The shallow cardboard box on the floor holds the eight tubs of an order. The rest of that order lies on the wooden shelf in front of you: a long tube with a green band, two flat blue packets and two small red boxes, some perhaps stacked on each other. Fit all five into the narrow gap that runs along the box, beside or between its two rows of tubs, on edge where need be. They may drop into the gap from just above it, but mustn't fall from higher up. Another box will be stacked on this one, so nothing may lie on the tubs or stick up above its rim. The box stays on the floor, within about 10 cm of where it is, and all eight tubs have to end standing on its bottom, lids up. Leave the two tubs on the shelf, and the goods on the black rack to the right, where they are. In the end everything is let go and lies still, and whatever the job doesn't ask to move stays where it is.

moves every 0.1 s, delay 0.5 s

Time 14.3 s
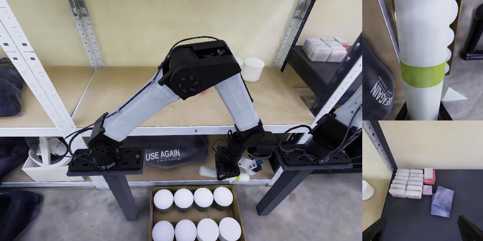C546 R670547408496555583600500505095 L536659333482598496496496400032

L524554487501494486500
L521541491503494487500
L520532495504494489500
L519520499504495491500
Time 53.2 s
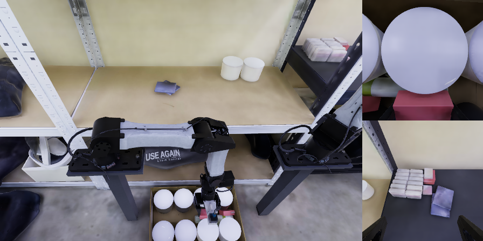C546 R670547408496555583600500505095 L533725325500590457400496493059

L503499502
L502499501
L502499501
hold
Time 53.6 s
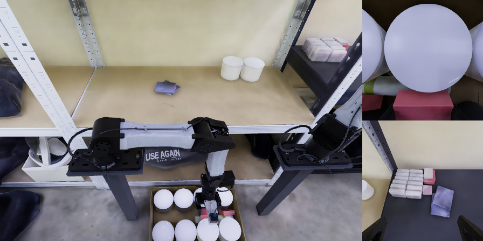C546 R670547408496555583600500505095 L535725326501591459400498493059

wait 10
L501500501500500500514
L501500501500500500512
L501499501500500500507
hold
L498500499
L498500499
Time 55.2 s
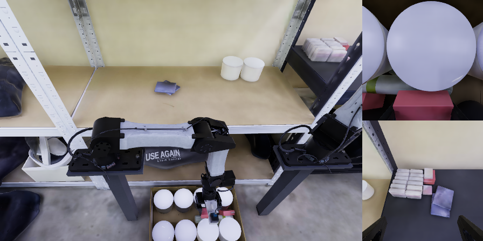C546 R670547408496555583600500505095 L535725326501591459400498493064

L498498499
L498495499
L498486499
L498477499
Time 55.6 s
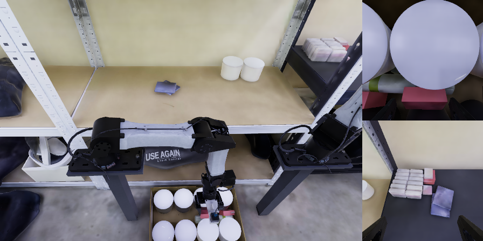C546 R670547408496555583600500505095 L536725326502591460400499493071

L503459500499498500500
L512445501499496499500
L523430501498491500523
L531421499497486502523
L532415496495481505513
L526412491493479508500
L518412487491478510500
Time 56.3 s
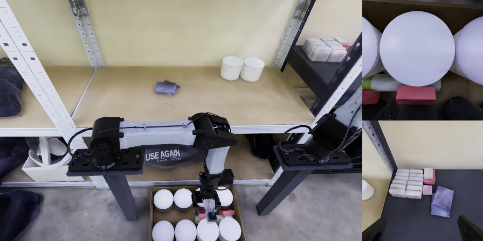C546 R670547408496555583600500505095 L531717325498591459400494493071

L513412484490478511500
L508412486490478512500
L506410488490479511500
L504410493490480510500
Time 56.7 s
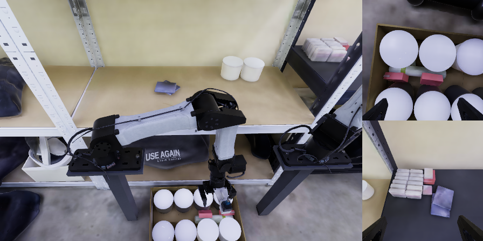C546 R670547408496555583600500505095 L544693328506591460402498480094

L503410497490481509500
L500411503490482508500
L500411510490483508500
L500411520490483506500
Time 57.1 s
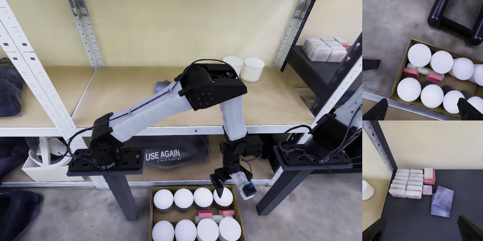C546 R670547408496555583600500505095 L552666328512590458408494461094

L500409526490483504500
L491417536489484503500
L485424544489484503500
L476440553488485503500
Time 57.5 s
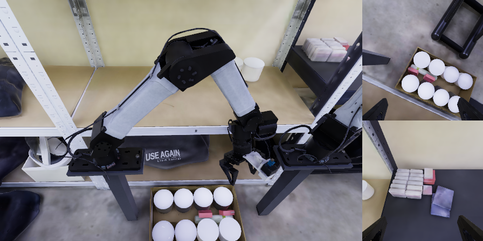C546 R670547408496555583600500505095 L555640330515588456415488448094

L470451558488487502500
L463463559489489500500
L459471559489490498500
L454480554490491496500
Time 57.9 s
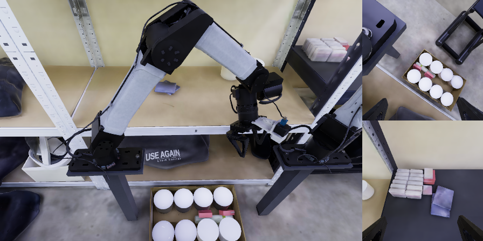C546 R670547408496555583600500505095 L557616345524586455426486435094

L451484552491491495500
L448489548493491493500
L446490546494491492500
L443492543496490490500
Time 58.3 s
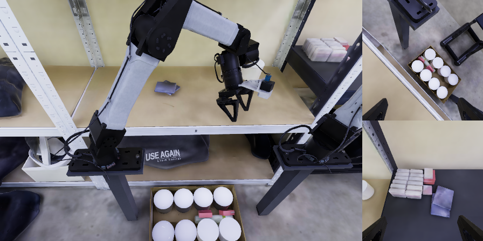C546 R670547408496555583600500505095 L546606370532583455439482423094

L440494539496489489500
L437496534497488488500
L436497529498487487500
L437499524500486485500
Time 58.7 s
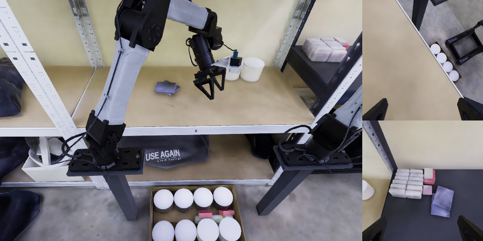C546 R670547408496555583600500505095 L528603392543580458451482415094

L439499522502486483500
L449500519505486482500
L457500519507486482500
L475501512507488483500
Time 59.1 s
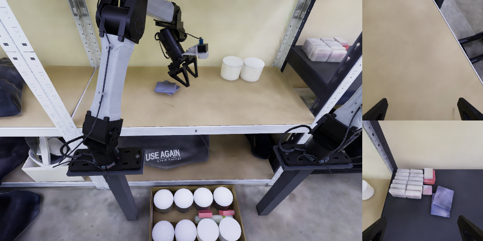C546 R670547408496555583600500505095 L505605409556576468465486407094

L488499509507490484500
L500496505506494487500
L505492504505496489500
L507489503504498491500
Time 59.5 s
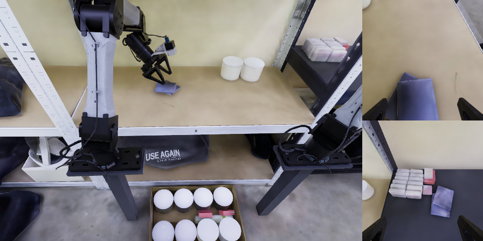C546 R670547408496555583600500505095 L482609416569569480482490402094

L507489501503498493500
L506489499502498494500
L505490498501499495500
L505488498500499495500
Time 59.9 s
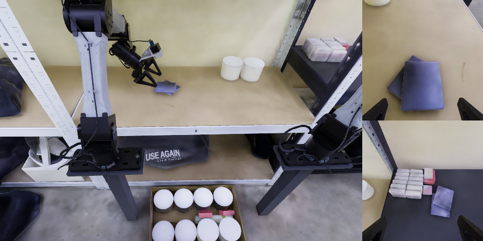C546 R670547408496555583600500505095 L477612418577563489490495401094

L504489499501499496500
L503491498500499497500
L502495498
L501499498
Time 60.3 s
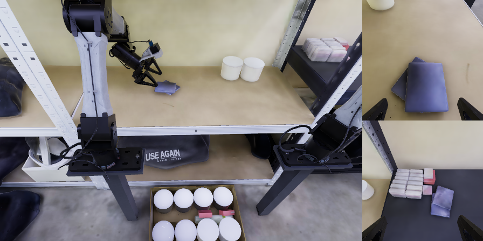C546 R670547408496555583600500505095 L478612418578562491491497400094

L500502498
L500502498
L500502498
L500502499
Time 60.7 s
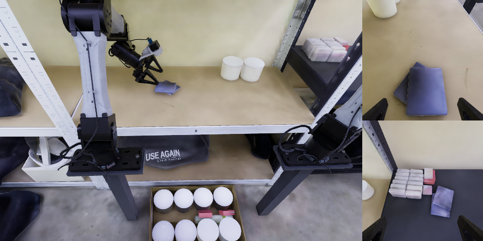C546 R670547408496555583600500505095 L479609418581559493491500400094

L500502499
L500502499
L500502499
L500502499
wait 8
L500503498
L500505497
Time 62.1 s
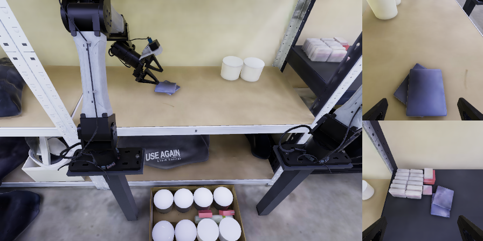C546 R670547408496555583600500505095 L479609418581558493492499400094

L502510495
L504514495
L507518498
L509520503504500500500
L509520506505500500500
L511520507505501500500
L510517507505501500500
L508516507504501500500
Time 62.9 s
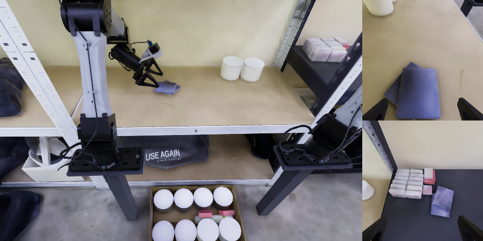C546 R670547408496555583600500505095 L479612414581558490493494400094

L506514505503501500500
L505512505
L505511504
L505510503
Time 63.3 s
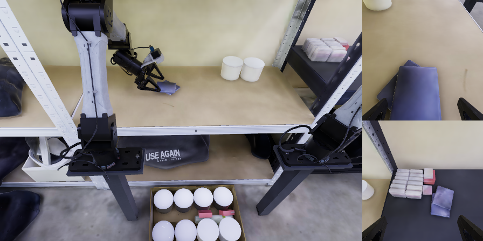C546 R670547408496555583600500505095 L481616414581559492493496400094

L505510503
L505510502
L504508502
L502504502
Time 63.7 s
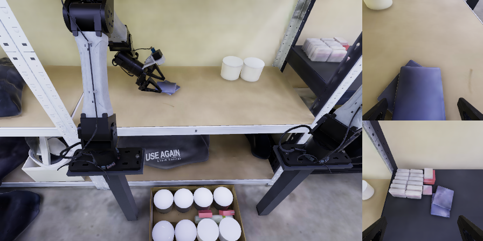C546 R670547408496555583600500505095 L481617415581559493493497400094

L500501502
hold
hold
hold
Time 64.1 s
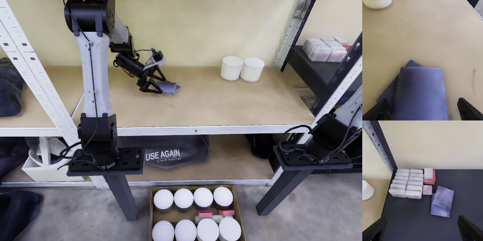C546 R670547408496555583600500505095 L482619415581559492492498400094

L500501500500500500495
L500501500500500500495
L500501500500500500490
L500500498499500500490
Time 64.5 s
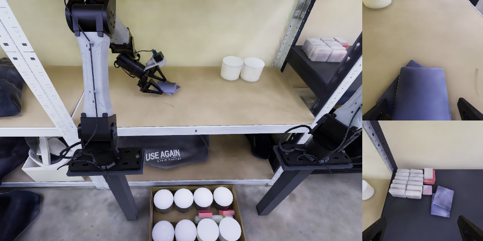C546 R670547408496555583600500505095 L482619416581559493492499400094

L500500498499500500490
L500500498499500500490
L500500498499500500490
L499500498499500500490
L499500498499500500490
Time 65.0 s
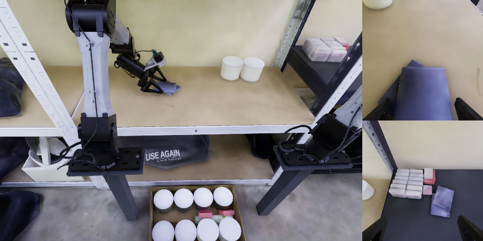C546 R670547408496555583600500505095 L482619416581559494492500400082

L499500498499500500490
L499500498499500500495
L499500498499500500495
L500498498499500500495
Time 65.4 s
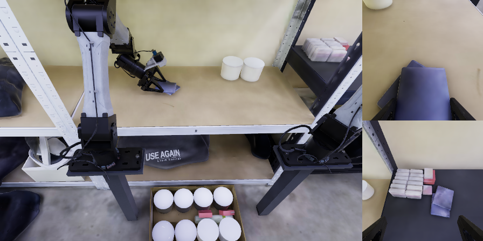C546 R670547408496555583600500505095 L482619416581558494492500400070

L500496498499500500505
L500487498
L500477498
L501466498496501503500
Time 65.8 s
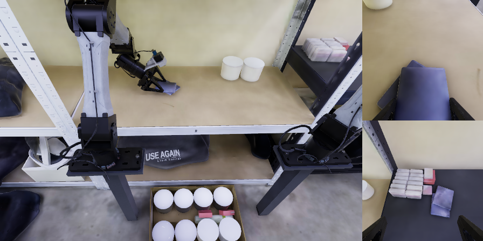C546 R670547408496555583600500505095 L482619416581558494492500400070

L503455500495502505500
L517448494489505511500
L530448482482507515500
L546452463475508518500
L553457450471508521500
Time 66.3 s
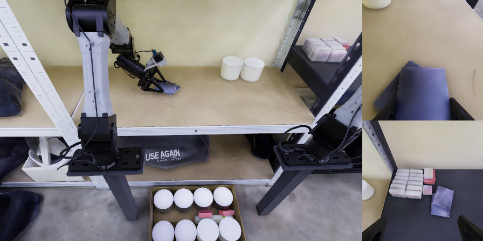C546 R670547408496555583600500505095 L482618414581558490492493401070

L553464442470506522500
L552468441472504523500
L548473439474502523500
L547476439477501523500
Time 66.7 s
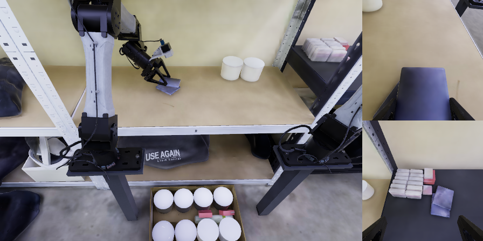C546 R670547408496555583600500505095 L491608411572564474485477404070

L545481438479499523500
L544483437481498524500
L541491436484496524500
L540496435487493524500
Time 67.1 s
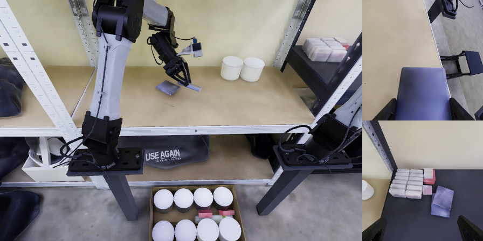C546 R670547408496555583600500505095 L511600392554565447482447417070

L534509435491489525500
L529520436496486525500
L521526439503482523500
L518525444510480520500
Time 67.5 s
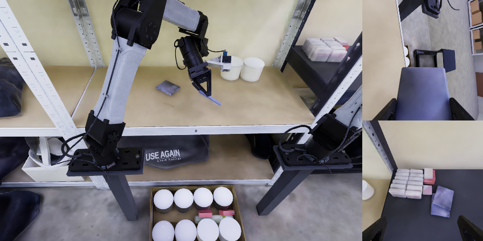C546 R670547408496555583600500505095 L526598370534564431494428431070

L510531454516477518500
L507540464519475516500
L501552479519473514500
L500560491519472511500
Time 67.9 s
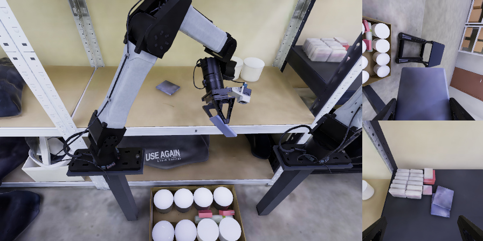C546 R670547408496555583600500505095 L532608343513564424524424440070

L499563501518472508500
L499565506518473506500
L497568508517474505500
L492572508516474506500
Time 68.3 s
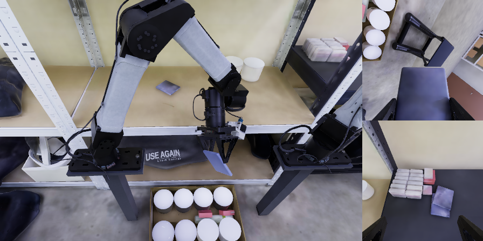C546 R670547408496555583600500505095 L525622323502574433555443439070

L487571509516474505500
L488569510517474504500
L489568511518474503500
L490567511518474502500
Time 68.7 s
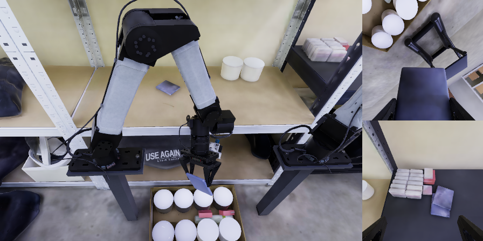C546 R670547408496555583600500505095 L514643318500583444578465448070

L493563512518474500500
L496559512518474499500
L502551512517475497500
L509546512516477495500
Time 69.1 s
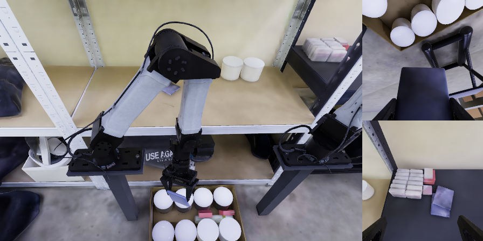C546 R670547408496555583600500505095 L497666315493588453593488464070

L520537513514480493500
L529531513512483491500
L533521512510487490500
L530514510509491491500
